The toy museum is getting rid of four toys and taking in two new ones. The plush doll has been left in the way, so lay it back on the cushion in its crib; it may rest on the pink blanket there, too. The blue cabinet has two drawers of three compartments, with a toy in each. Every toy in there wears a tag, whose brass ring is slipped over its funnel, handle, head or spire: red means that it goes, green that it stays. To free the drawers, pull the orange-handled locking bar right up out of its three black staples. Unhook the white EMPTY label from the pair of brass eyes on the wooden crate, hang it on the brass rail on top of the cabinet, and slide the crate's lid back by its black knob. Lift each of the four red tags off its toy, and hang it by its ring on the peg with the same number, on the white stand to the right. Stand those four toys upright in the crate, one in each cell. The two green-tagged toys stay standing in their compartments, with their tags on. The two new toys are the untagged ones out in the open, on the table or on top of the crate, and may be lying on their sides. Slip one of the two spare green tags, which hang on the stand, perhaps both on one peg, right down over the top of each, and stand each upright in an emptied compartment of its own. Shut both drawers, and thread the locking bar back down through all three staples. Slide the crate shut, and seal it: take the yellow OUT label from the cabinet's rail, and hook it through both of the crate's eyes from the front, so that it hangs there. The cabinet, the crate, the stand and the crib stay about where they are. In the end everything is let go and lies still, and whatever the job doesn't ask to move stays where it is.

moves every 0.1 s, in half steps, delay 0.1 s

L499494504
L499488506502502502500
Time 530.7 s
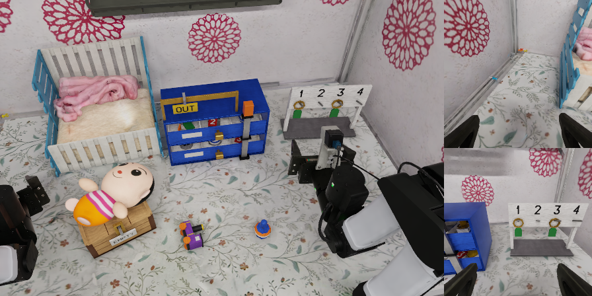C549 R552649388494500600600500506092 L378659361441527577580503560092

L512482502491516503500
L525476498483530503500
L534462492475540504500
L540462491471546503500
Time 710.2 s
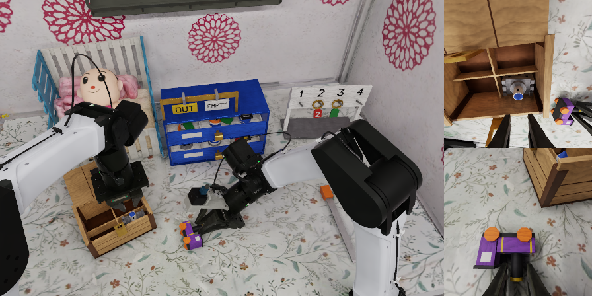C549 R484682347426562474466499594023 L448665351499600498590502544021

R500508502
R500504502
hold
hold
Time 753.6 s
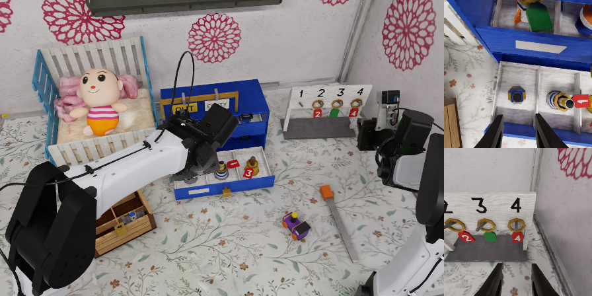C549 R590654411496529595600500505034 L479665381482582555595499532037

L497520506
L497516504
L498512502
L500506500
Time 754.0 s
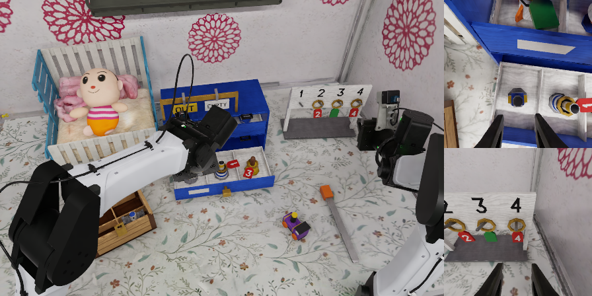C549 R590654411496529595600500505034 L479666382482582555594499533037

L498506498
L498506498
L498506498
L498504498
L500504498
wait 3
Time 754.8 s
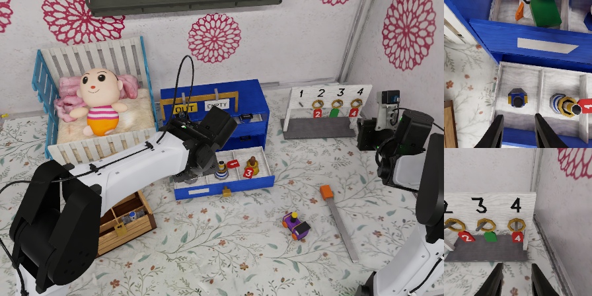C549 R590654411496529595600500505034 L479667382482582554594499533037

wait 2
L499510506500498500500
L496518513500494500500
L495524517502494500500
L497520520502494498500
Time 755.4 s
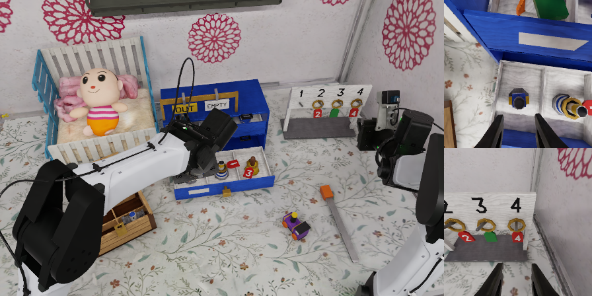C549 R590654411496529595600500505034 L478671382480583552594502534037

L500506522507496497500
L502500523507498497500
L504494521507498497500
L503498519507498497500
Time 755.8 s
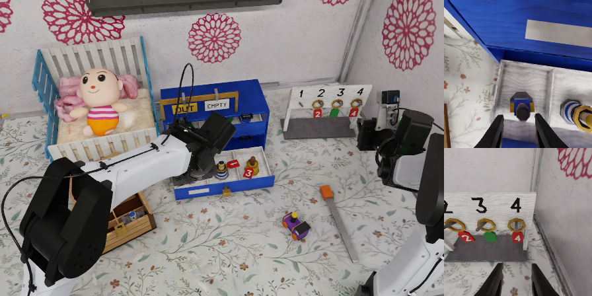C549 R590654411496529595600500505034 L477674383479583552594502535037

L502498521507498497500
L502498523507498497500
L503496519507498497500
L503492517507500497500
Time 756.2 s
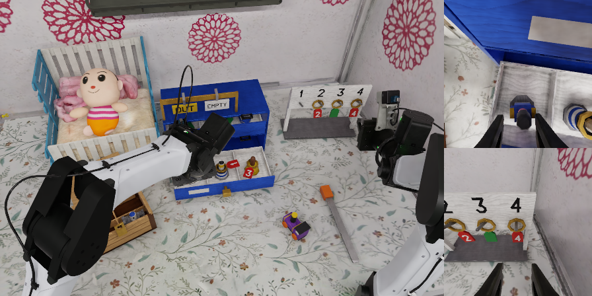C549 R590654411496529595600500505034 L476676384479583551593502536037

L505486515507500497500
L506486513507500497500
L504486511507500497500
L506486511507500497500
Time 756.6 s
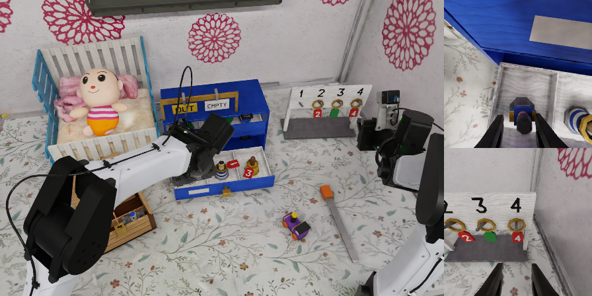C549 R590654411496529595600500505034 L476676385479583552593501536037

L504488511
L503488507
L501490506
L501490504
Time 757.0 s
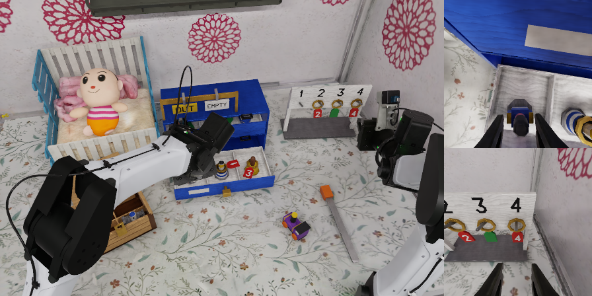C549 R590654411496529595600500505034 L477676386480582553593500536037

L501492504
L502492502
L500494500
hold
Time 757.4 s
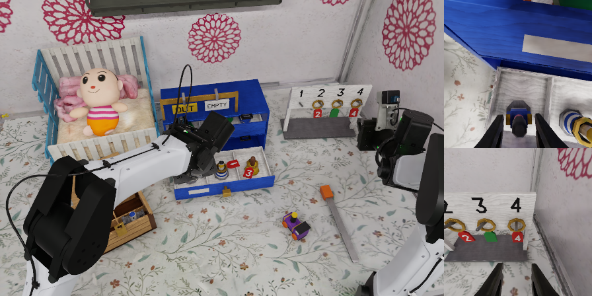C549 R590654411496529595600500505034 L477675386480582554593499536037

hold
hold
L500498498500500500463
L500498498500500500463
L500498498500500500483
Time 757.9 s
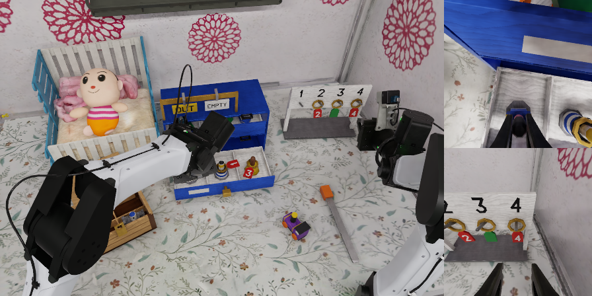C549 R590654411496529595600500505034 L477675386480582554593499536015

L500498498500500500487
L500498500500500500487
L500498498500500500487
L499480496
L497462495502500498490
L497440493
L495420493
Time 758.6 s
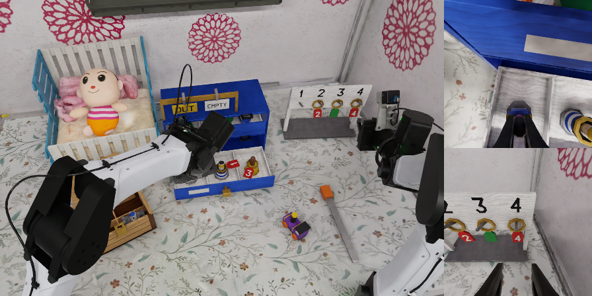C549 R590654411496529595600500505034 L477674386479582554593500536013

L493408493503498496490
L489410492503496496490
L462436475500492498490
L436460458498488502490
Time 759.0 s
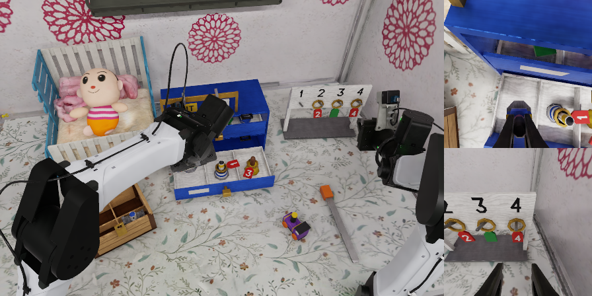C549 R590654411496529595600500505034 L477661386481581556593497536013

L418478445495486503490
L416484445495488503490
L420486445496490501490
L424484448498494502490
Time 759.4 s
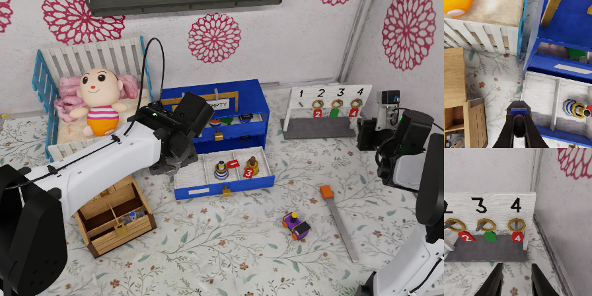C549 R590654411496529595600500505034 L465656378477581554591499541013

L426484450500494500490
L427484453500494500490
L429488453500492498490
L455494470
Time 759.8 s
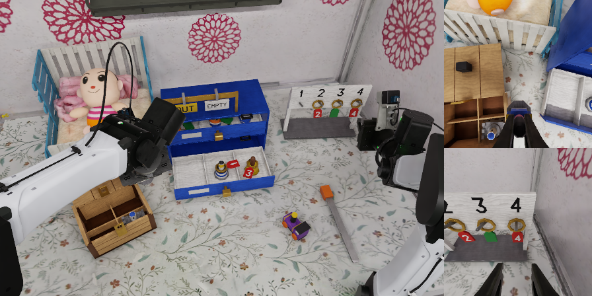C549 R590654411496529595600500505034 L452653370474581552589500545013

L457504468496496499490
L459510468496496501490
L452516461492494501490
L458510464494494501490
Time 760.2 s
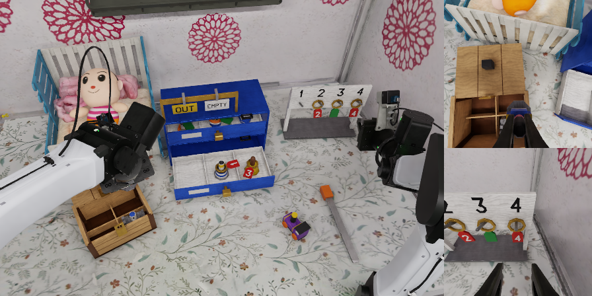C549 R590654411496529595600500505034 L443652365471581551587500549013

L467508470496496499490
L480510476
L490520486
L499526496
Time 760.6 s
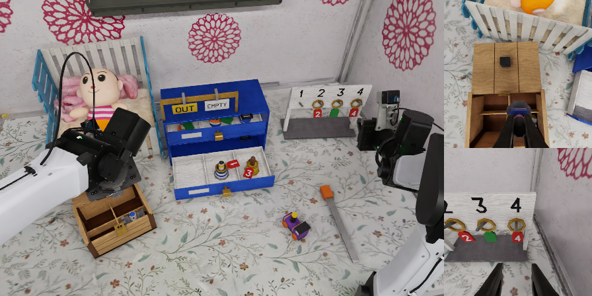C549 R590654411496529595600500505034 L438652361469581550586501552013

L503530496
L504532499
L504528501
L507528505
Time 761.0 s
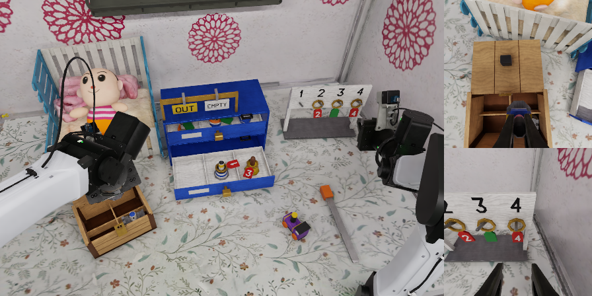C549 R591654411496529595600500505034 L438654361469581549586501552013

L508528510500500498490
L507528507
L506528503
L504528501
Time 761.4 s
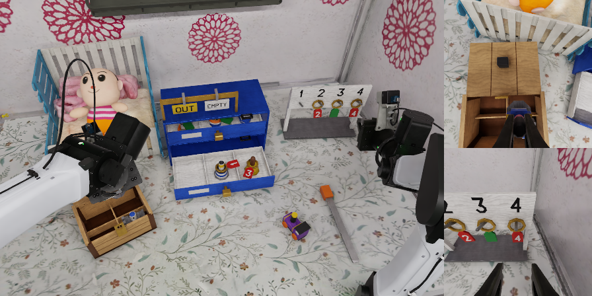C549 R591654411496529595600500505034 L438655362470580552586499552013

L504526499
L502526498494502499490
L502526498494502501490
L503524496494500499490
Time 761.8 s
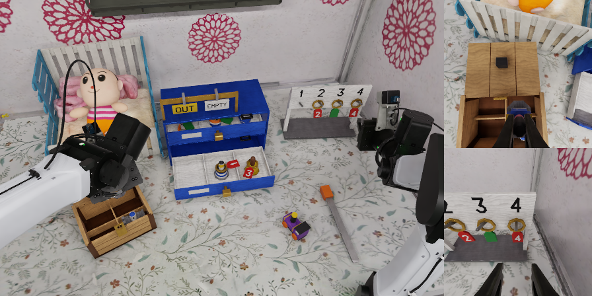C549 R591654411496529595600500505034 L439656362470580552586499552013

L502514498
L502506498
hold
hold
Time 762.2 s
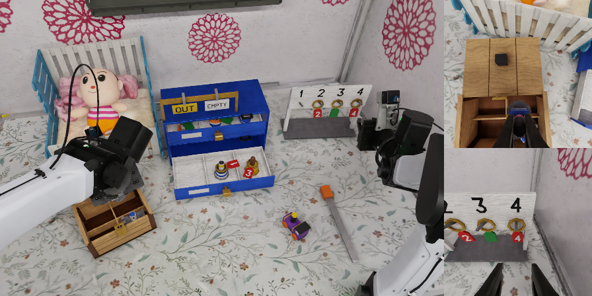C549 R591654411496529595600500505034 L439658362470581550586500552013

hold
hold
hold
hold
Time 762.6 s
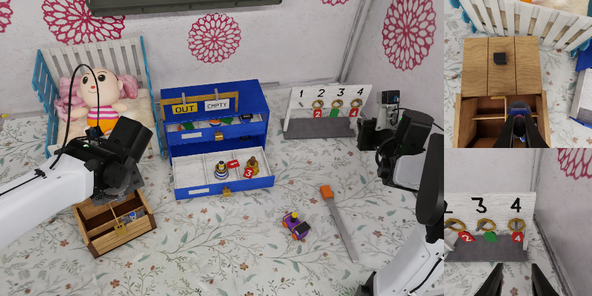C549 R591654411496529595600500505034 L439658362471582550586500551013

hold
L500506500498500502490
L500512500
L500518500496498501490
L500516500
L502516500
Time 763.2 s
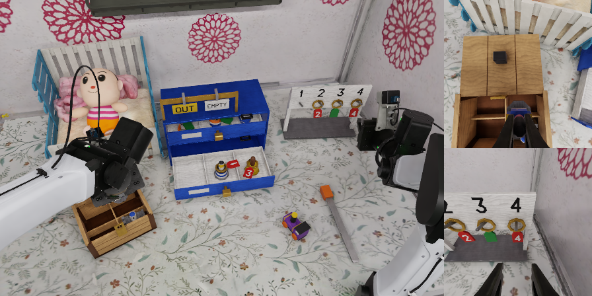C549 R591654411496529595600500505034 L439660362470582548586501552013

L504516501
L504514501
L506518501
L508518501
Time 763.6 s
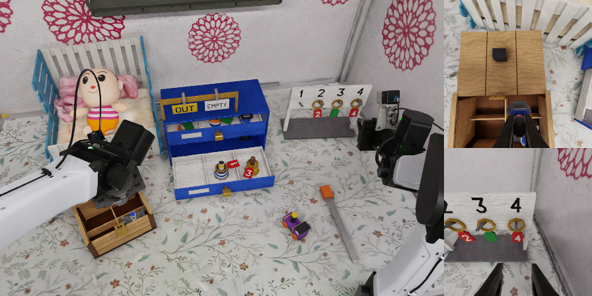C549 R591654411496529595600500505034 L439662362470583548585501552013

L508516499
L510518500
L510518500
L508518501
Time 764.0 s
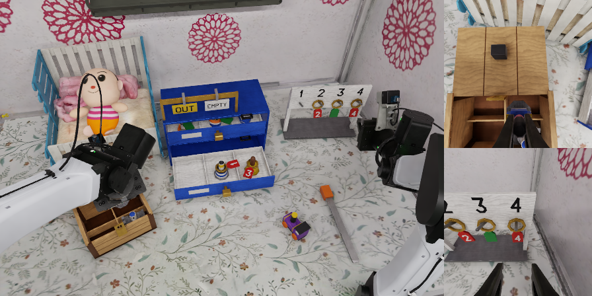C549 R591654411496529595600500505034 L439664362470583547585501553013

L508518501
L510516502
L510516502
L510516502
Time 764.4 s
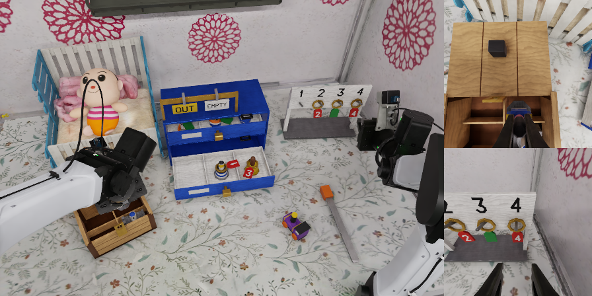C549 R591654411496529595600500505034 L439667362470583547585501553013

L510518502
L508516501500500502490
L504516503
L499514504
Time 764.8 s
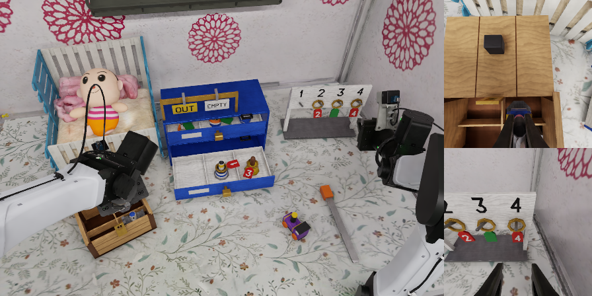C549 R591654411496529595600500505034 L439669362469583547585501553013

L497514506
L497512504
L497516504
L497518504
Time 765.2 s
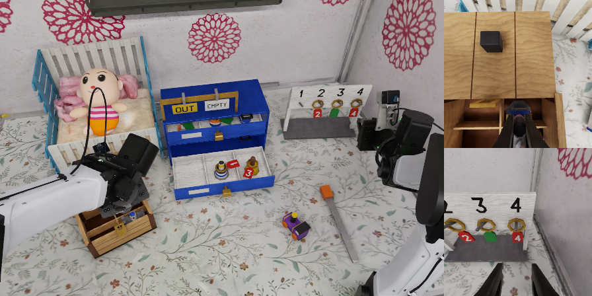C549 R591654411496529595600500505034 L439671362470583547584501553013

L497518506
L499518506
L499518504
L500514502
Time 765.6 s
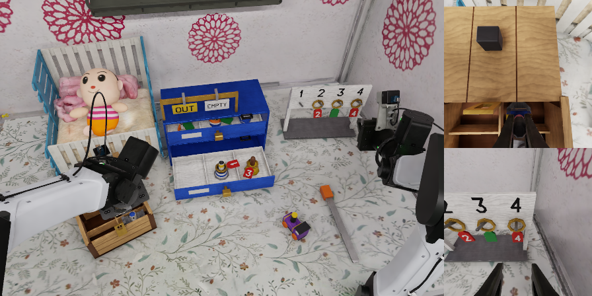C549 R591654411496529595600500505034 L439674363469583547584500554013

L502512502
L501510504
L502512502502502500490
L502514500
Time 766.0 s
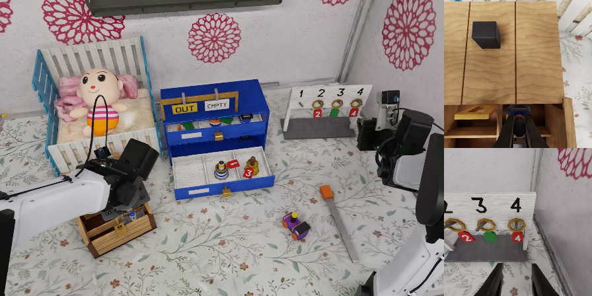C549 R591654411496529595600500505034 L439675363470583547584500554013

L502510500
L503504505
L503502505
L502502502
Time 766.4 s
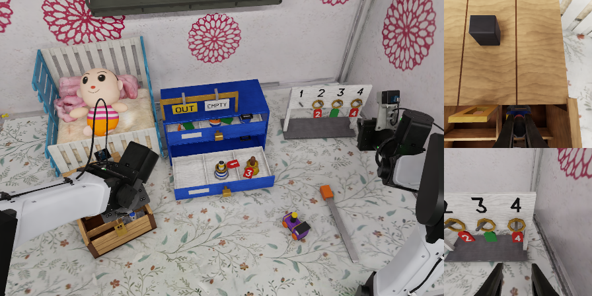C549 R591654411496529595600500505034 L439676363470582548584499554013

hold
hold
hold
hold
hold
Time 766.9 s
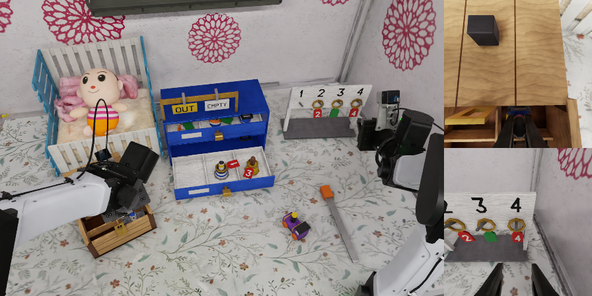C549 R591654411496529595600500505034 L439676363470582548584500554013

hold
R478516510502502500510 L500500500500502500514
R453532522504504501510 L500500500500500500508
R447538523506504503505 L500500500500500500506
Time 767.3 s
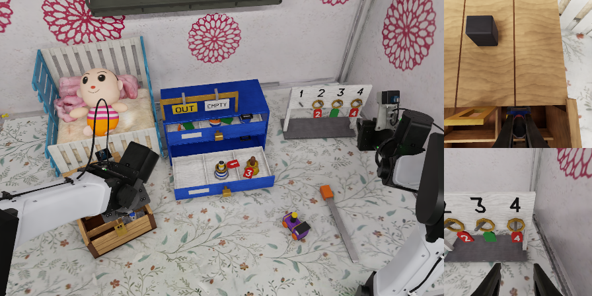C549 R590657412497530595600499503043 L439676363470582548585500553023

R433540521506500503500 L504488503504500501500
R444526518508502501500 L507476505506500499500
R450518518508502501500 L509468508508502499500
R463508514508500501500 L506466509508500499500
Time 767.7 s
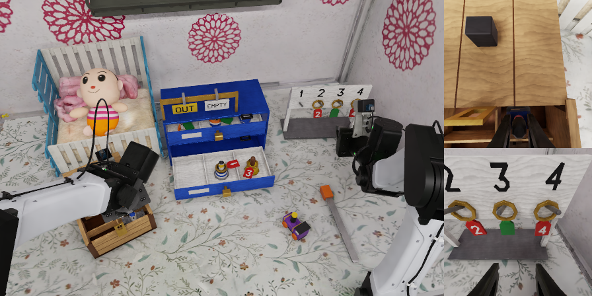C549 R580665414495531595600500505043 L439676363470582548585500553021

R482494519508502501500 L510456500506500499500
R496484524510502500500 L514448492506500499500
R497478530510502500500 L516442489506500499500
R494474533512500500500 L512442488506498499500
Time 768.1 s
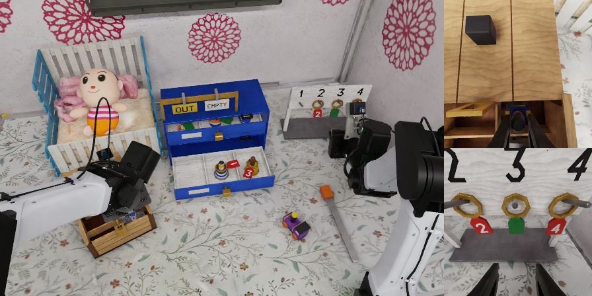C549 R577668416496531595600500505043 L440674362471583548586501551021

R493472529512498500500 L508448489506496499500
R492476525510498502500 L504458489506496499500
R490480521508498501500 L504462487504496499500
R490480521508498501500 L505464485504496501500
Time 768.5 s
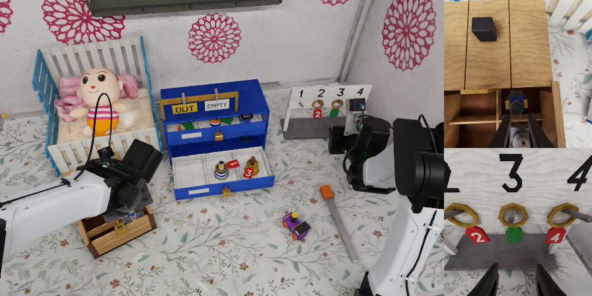C549 R578666419496529596600499504043 L442672360471583547586501551021

R491482519506498501500 L503466482
R491484517506498501500 L504466489504496499500
R489484514506498501500 L499466494506494499500
R490488512 L498468500506494499500
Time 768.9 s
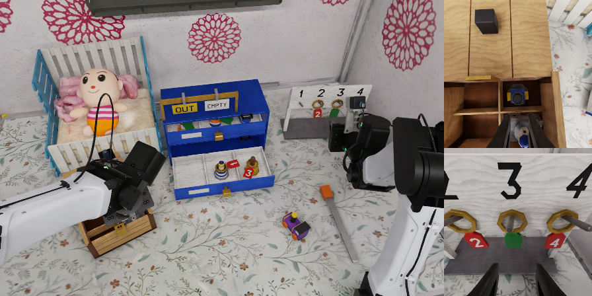C549 R578665420496528596600499504043 L442671357471584546586502551021

R490488510 L500468502508496499500
R490486510 L501468504508496499500
R492486509 L501468504508498499500
R495490507 L501470504508498499500
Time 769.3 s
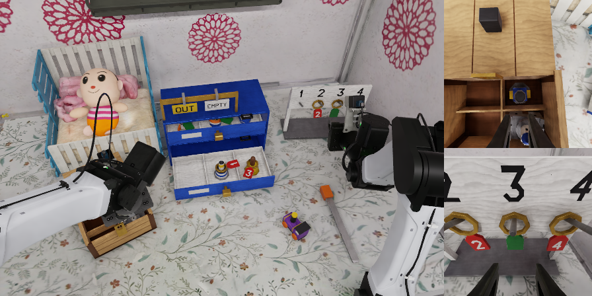C549 R577665421495527596600499505043 L442670357470584546585502552021

R497494504 L499480504506498499500
L498492502
hold
hold
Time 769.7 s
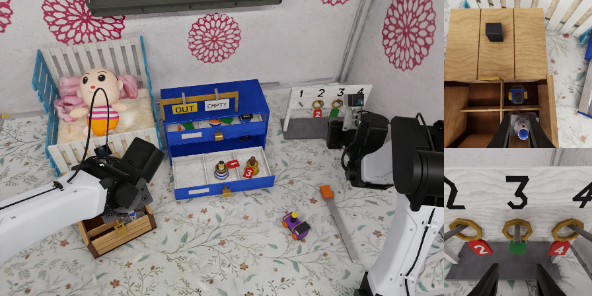C549 R576664421495526596600500505043 L442667357470582548585499553021

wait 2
R500504498
R500506498496500499500
R500510510
R501512518494500499500
R500514522492500499500
R499516518492500499500
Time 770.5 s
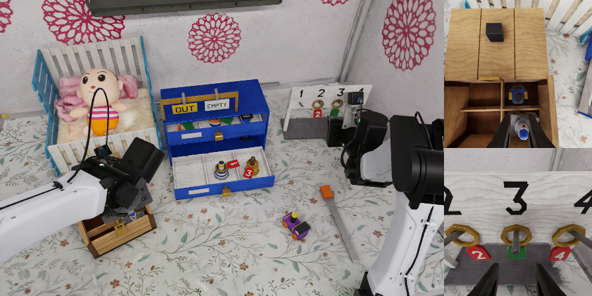C549 R577664424495525597600500505043 L442667357470582548585500553021

R498516514492500499500
R498518512494500499500
R500518512494500499500
R500514514
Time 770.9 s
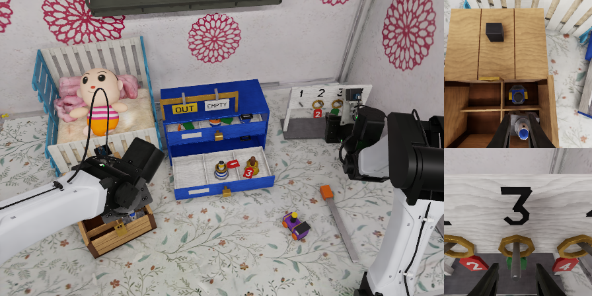C549 R576664427495526597600499505043 L442667357470582548585500553021

R500510514
R499508508
R498512502
R498514498
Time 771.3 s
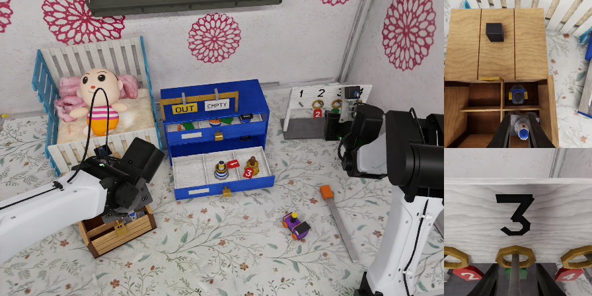C549 R576664429495525597600499505043 L442667357470582548585500553021

R500514498494500499500
R500514498
R500514498
R500512498
R500508498
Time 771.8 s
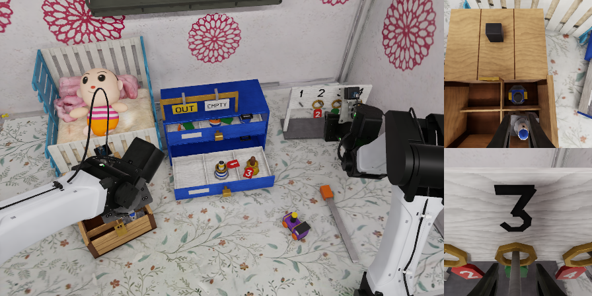C549 R576666429496527596600499505043 L442667358470582549585499553021

hold
hold
hold
hold
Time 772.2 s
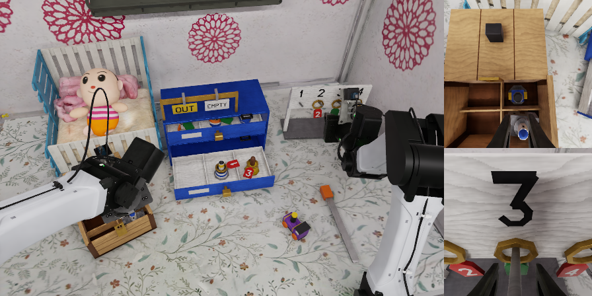C549 R576666429496528596600499505043 L442667358470582549585499553021

R500498500500500500467
R500498500500500500467
R500498500500500500482
R500498500500500500489
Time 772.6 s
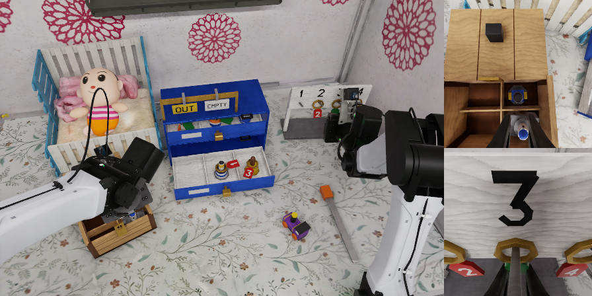C549 R576666429496528596600499505021 L442667358470582549585499553021

R500498500500500500490
R500498500500500500490
R501492494
R504486487502498500490
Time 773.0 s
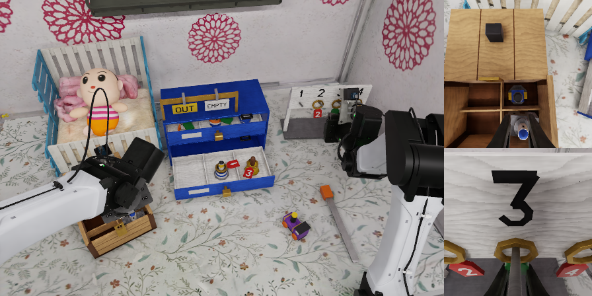C549 R576666429496528596600499505021 L442667358470582549585499553021

R508476475
R511466461500500500490
R507464448
R506466442
R501474437495504505490
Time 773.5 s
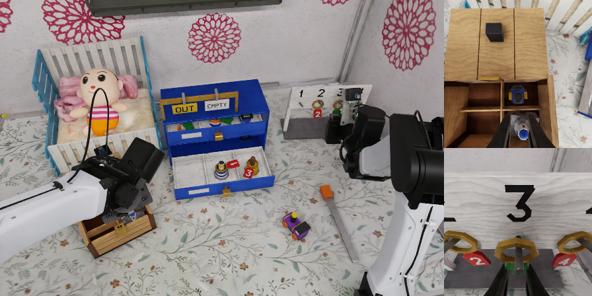C549 R576663423496528596600499505021 L442667357470582548585499553021

R493484434488510510490
R484488432480520519490
R478496431473528526490
R469496436470530529490
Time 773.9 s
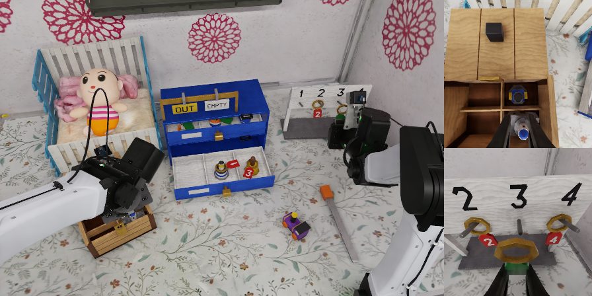C549 R575660416499534594600503500021 L442667357470582548585499553021

R472496438468534531490
R477506433464536532490
R480510431462538532490
R480510431462538532490
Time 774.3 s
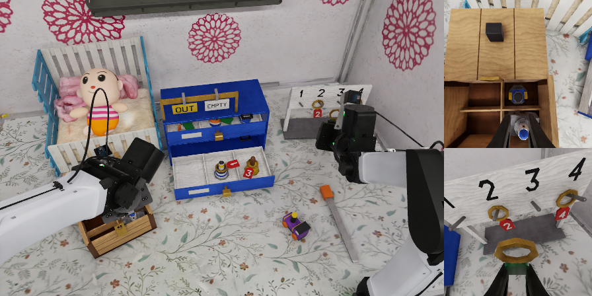C549 R566659406505550587598517485021 L442667357470582548585499553021

R478510429462540532490
R479510425462540532490
R477510423462540532490
R479508421462540530490
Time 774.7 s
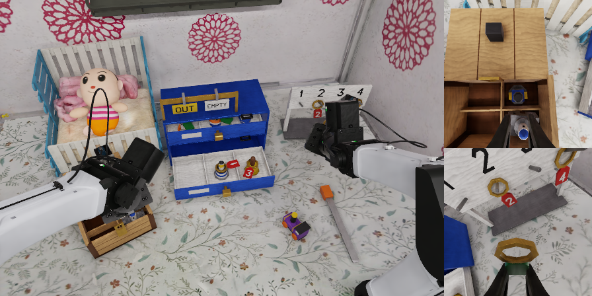C549 R560660398508566575591526467021 L442667357470582548585499553021

R477506421460540530490
R474512420458538529490
R472520420456536531490
R470520416456536531490
